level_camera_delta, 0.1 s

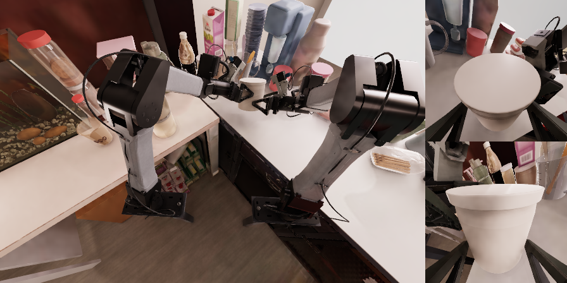R 182 462 477, -84 28 47, 55 40 74, 92. L 117 431 498, 88 40 25, 41 -41 -81, 92. Camera 563, -2 86 52, 100 3 0

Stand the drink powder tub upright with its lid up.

R473506501518490502490 L502503493525503498490
